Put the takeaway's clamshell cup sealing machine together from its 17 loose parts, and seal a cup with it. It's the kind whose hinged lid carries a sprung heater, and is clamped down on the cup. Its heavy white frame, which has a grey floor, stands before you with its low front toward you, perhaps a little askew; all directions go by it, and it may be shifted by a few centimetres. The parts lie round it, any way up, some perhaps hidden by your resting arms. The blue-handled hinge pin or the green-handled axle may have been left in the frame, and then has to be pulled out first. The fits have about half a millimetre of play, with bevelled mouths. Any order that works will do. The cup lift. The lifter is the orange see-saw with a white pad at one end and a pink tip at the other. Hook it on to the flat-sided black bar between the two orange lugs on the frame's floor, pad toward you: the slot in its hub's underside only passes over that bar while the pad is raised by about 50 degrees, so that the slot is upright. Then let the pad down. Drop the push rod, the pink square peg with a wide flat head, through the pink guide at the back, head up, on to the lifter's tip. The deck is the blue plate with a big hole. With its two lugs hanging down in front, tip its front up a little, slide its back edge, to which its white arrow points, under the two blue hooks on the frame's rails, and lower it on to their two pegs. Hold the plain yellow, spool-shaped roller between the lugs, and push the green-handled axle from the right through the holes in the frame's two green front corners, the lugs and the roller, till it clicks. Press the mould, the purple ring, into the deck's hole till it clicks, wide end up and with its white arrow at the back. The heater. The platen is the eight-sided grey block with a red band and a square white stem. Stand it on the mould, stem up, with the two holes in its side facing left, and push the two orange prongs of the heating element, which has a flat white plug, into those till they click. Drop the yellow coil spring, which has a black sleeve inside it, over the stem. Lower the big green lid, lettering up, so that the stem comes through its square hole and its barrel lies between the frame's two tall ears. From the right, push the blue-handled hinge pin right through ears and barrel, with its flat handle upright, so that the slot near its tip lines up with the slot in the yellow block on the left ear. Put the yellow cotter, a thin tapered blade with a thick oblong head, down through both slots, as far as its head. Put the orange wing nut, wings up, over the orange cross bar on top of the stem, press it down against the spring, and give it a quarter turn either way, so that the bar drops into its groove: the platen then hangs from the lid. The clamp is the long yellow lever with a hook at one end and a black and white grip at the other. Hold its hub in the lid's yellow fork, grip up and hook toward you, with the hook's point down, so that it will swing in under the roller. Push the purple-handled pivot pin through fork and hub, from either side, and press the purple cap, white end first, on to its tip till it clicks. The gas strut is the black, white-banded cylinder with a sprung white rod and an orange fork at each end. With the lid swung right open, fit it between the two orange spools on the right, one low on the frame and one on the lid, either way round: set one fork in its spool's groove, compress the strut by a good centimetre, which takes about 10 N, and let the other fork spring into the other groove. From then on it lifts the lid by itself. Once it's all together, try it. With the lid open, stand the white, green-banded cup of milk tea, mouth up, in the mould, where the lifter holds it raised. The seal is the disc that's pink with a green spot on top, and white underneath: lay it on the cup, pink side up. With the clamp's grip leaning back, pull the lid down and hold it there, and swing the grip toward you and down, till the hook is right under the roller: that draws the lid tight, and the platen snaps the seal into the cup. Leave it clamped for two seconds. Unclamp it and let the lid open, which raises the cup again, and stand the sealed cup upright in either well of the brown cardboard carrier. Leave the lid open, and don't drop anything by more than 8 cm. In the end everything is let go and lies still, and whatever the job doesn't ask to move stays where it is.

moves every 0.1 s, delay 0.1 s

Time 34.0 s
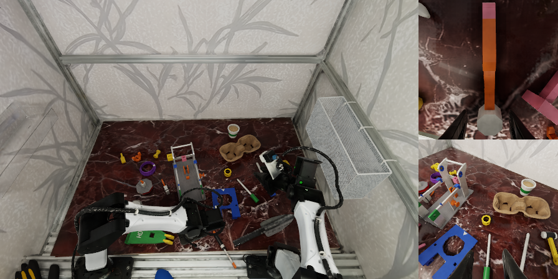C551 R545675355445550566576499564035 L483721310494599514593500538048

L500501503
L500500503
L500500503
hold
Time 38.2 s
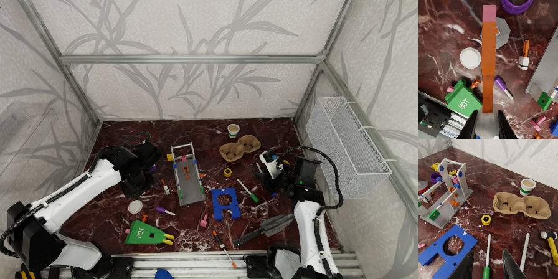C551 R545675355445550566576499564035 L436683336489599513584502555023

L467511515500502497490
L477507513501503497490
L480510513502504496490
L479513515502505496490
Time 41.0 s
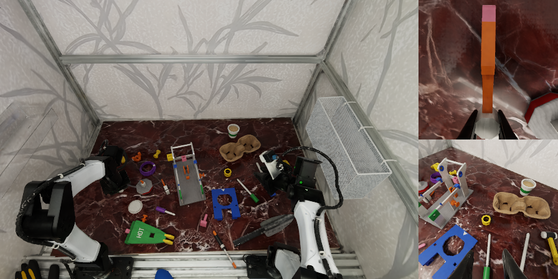C551 R545675355445550566576499564035 L402715353489599511584503555023

L502503501502501497490
L502503500502501497490
L502501501
L502499502
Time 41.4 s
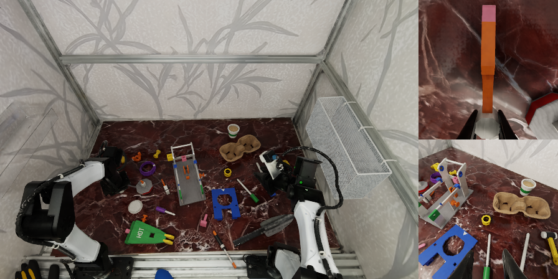C551 R545675355445550566576499564035 L402716352491599511584501554023

L501497502
L500497501
L500497501
L500497500
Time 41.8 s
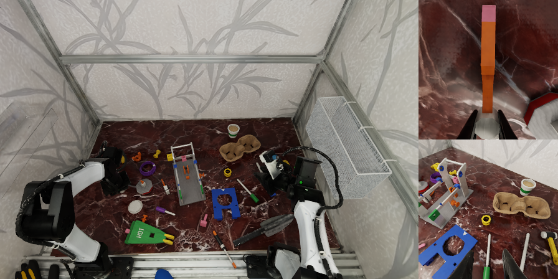C551 R545675355445550566576499564035 L403716353492599512584500554023

L500497500
L500498500
hold
hold
hold
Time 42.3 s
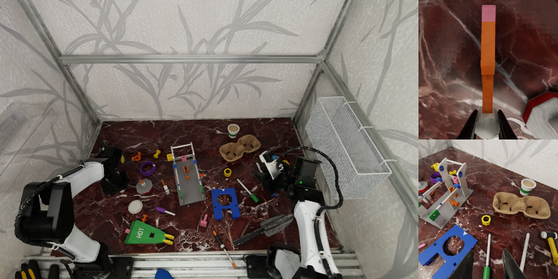C551 R545675355445550566576499564035 L403716353492599513584500554023

L499509499
L499518499499501500490
L499521499
L499521501
L499516502
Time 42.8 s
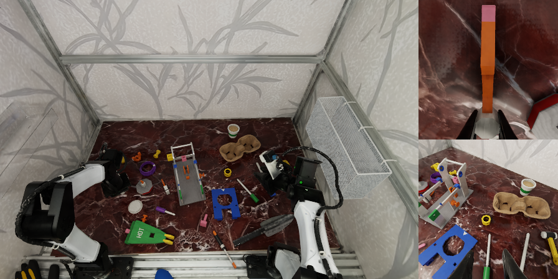C551 R545675355445550566576499564035 L403719352492599513585500553023

L500511503
L500508502
L499507501
L499507500498500500514
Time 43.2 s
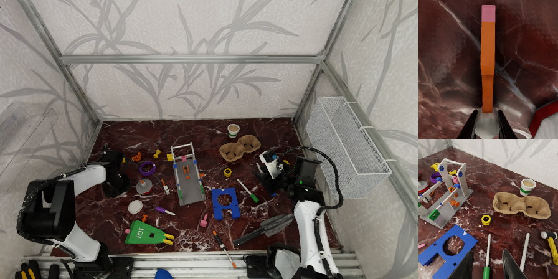C551 R545675355445550566576499564035 L403720353492599514585499553023

L499507499498500500512
L500506499498500500510
L500503499
L501493499
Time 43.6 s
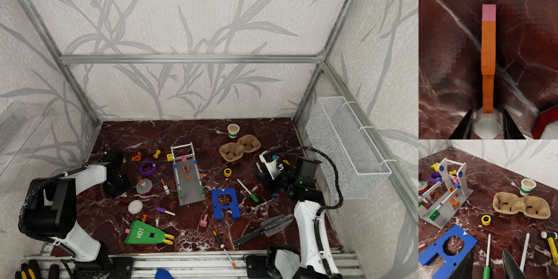C551 R545675355445550566576499564035 L403722353492599513585500553034

L501483497
L502474497
L502466499
L504462502507500503500
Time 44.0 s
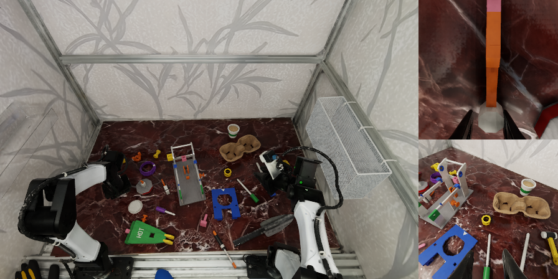C551 R545675355445550566576499564035 L403720351492599510585501553034

L505463500511500506500
L506471497515500509515
L506480494517500512515
L503490492519498513508
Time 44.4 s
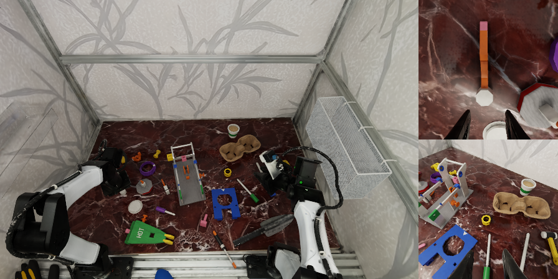C551 R545675355445550566576499564035 L404711352490597520586498552040

L502492495522497513500
L500492498523497512500
L499490502522496511500
L498489505520496509500
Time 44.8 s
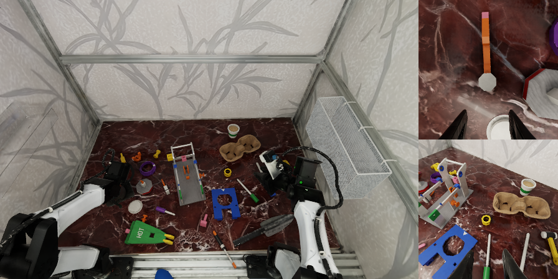C551 R545675355445550566576499564035 L407712345478591535587502549048

L496491508518496507500
L495494509517496506500
L495496509516496506500
L497495510515497506500
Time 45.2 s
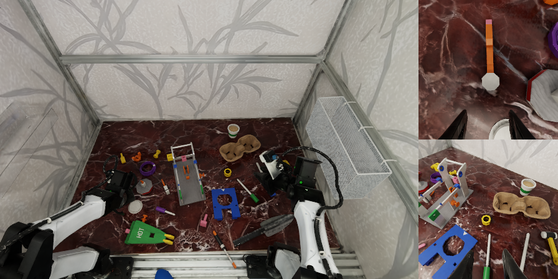C551 R545675355445550566576499564035 L406714344472585545587502549048

L498491511513497504500
L498488511511497502500
L499487510509497501500
L499489507507498501500
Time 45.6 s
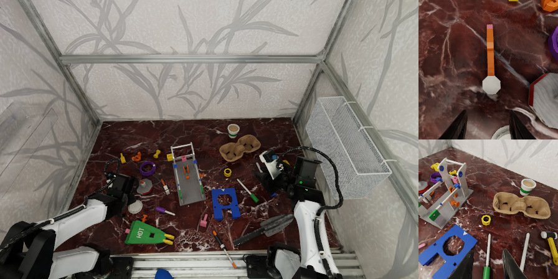C551 R545675355445550566576499564035 L406715345469581550587502550048

L499490506506498501500
L499491506506498501500
L500492505505498501500
L500495503503499501500
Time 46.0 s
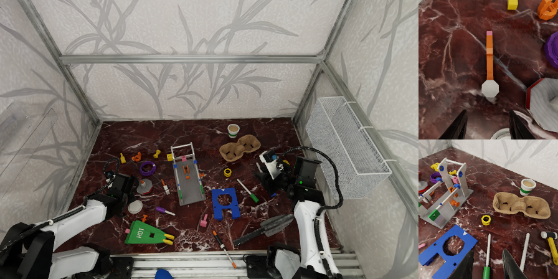C551 R545675355445550566576499564035 L406713346468579553586501551048

L500498501
hold
hold
hold
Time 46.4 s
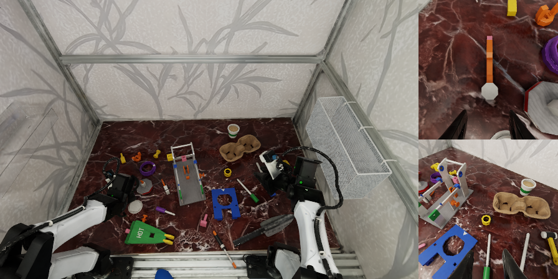C551 R545675355445550566576499564035 L405712347467577554585501552048

hold
L498507505
L496512509
L495516511
L495515508
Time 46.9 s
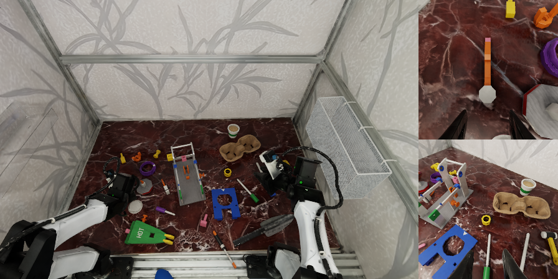C551 R545675355445550566576499564035 L405713349466577555585500552048

L497512509
L498511509
L498512507
L499512505498502498500
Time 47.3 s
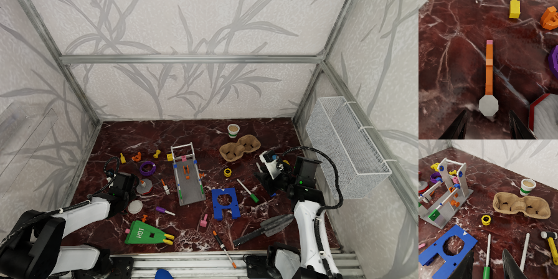C551 R545675355445550566576499564035 L404716351465576555585501553048

L500512505498502498500
L500512505498502498500
L499512505498502498500
L500510503498502498500
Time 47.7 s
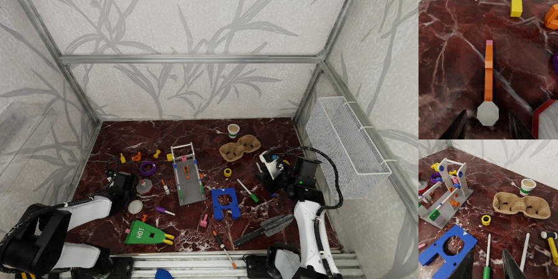C551 R545675355445550566576499564035 L403718353465576555585501553048

L500508501498502498500
L501507500498502498500
L501507499498502498500
L501507499497502499500
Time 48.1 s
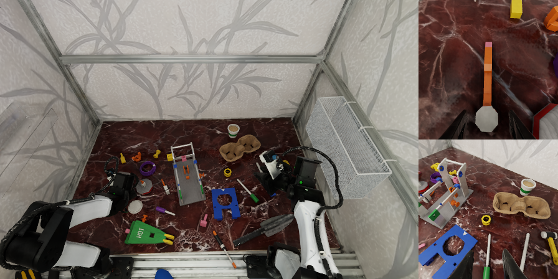C551 R545675355445550566576499564035 L402719354465576555584500554048

L501507498497502499500
L501506498497502499500
L501503499
hold
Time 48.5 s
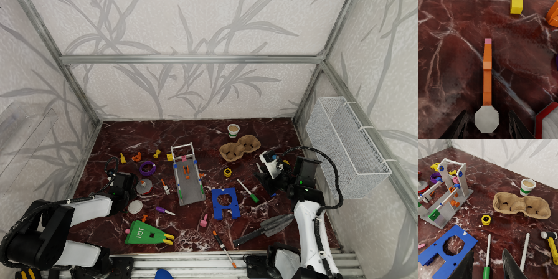C551 R545675355445550566576499564035 L403720353467577554585500552048

hold
L500501500500500500460
L499500500500500500460
L499500500500500500472
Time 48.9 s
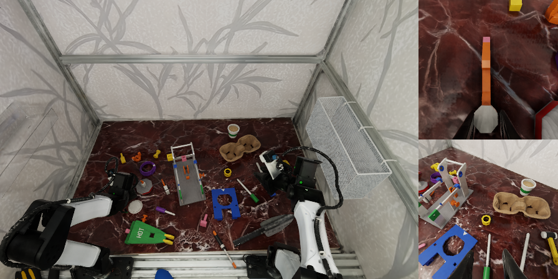C551 R545675355445550566576499564035 L403720353467578554586500552029

L499500500500500500478
L500500500500500500478
L500500499500499500478
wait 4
L500490500
L500480499
L502464500
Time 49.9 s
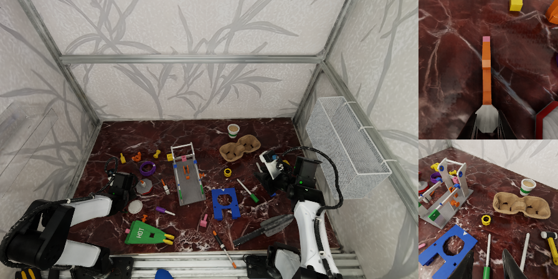C551 R545675355445550566576499564035 L403720353467578553586500552023

L504448503
L510435504
L513431499
L517432494497500502490
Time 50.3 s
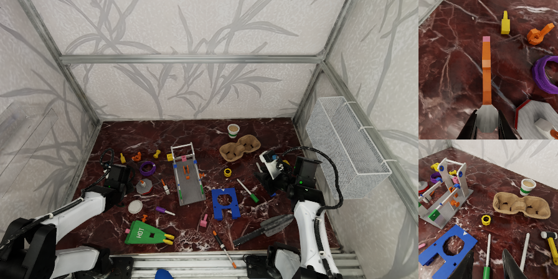C551 R545675355445550566576499564035 L405705355469577556586497552023

L517433491496499502490
L520436489495498503490
L522436488496497503490
L526440489494498502490
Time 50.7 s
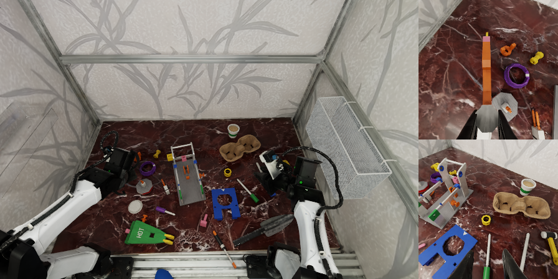C551 R545675355445550566576499564035 L413685357471577558587495549023

L528445489492499502490
L533451490490500501490
L538455489489502500490
L537467488489503499490
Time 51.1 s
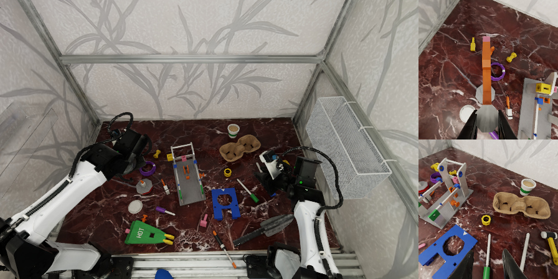C551 R545675355445550566576499564035 L426665358475579556588494547023

L534479487488503498490
L533487487487504498490
L522493488489503499490
L526499490490503498490
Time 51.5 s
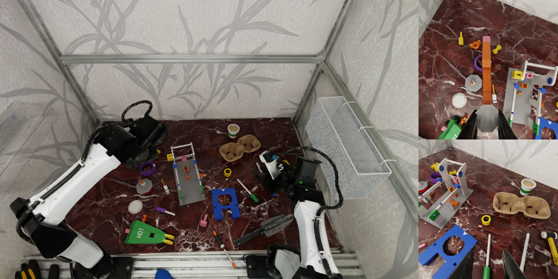C551 R545675355445550566576499564035 L441655359481584551590495542023

L530504489489504497490
L540504493488506496490
L531504493491505497490
L527510493490504497490
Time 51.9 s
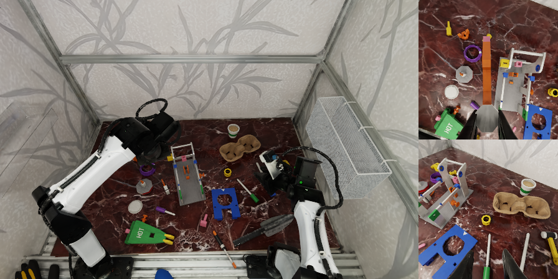C551 R545675355445550566576499564035 L452656359486589544592496538023

L527516491489504497490
L534519494489505496490
L528516494491504497490
L526520494490504497490
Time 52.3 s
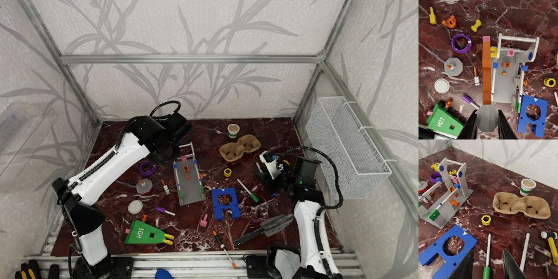C551 R545675355445550566576499564035 L461662359490593536594497535023

L525521496491504496490
L523519497492504496490
L524523497492505497490
L524526498492505497490
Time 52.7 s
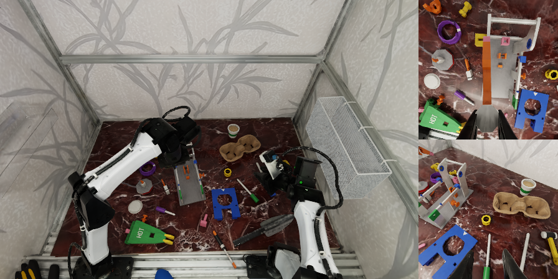C551 R545675355445550566576499564035 L467670359492596528595498533023

L523530498491505497490
L522534498490506497490
L518536498490506498490
L514534498490506499490
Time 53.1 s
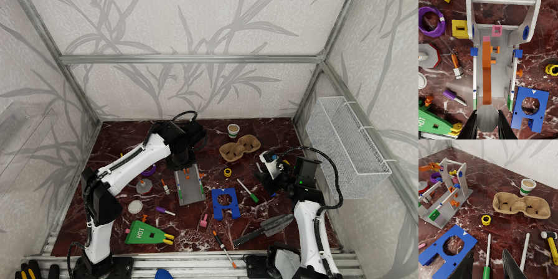C551 R545675355445550566576499564035 L473679360495598521595498530023

L511526498492505499490
L507521500493504499490
L503517501494503500490
L500516502494503500490
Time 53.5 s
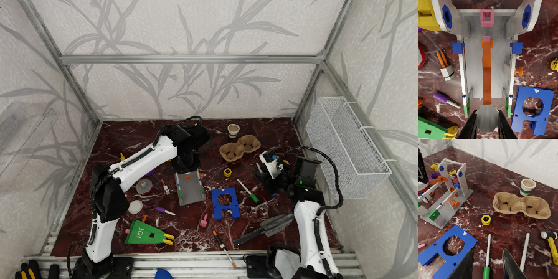C551 R545675355445550566576499564035 L477687360497599515596499527023

L498513501495502501490
L497510502496502500490
L497509501497502501490
L497511501497502501490
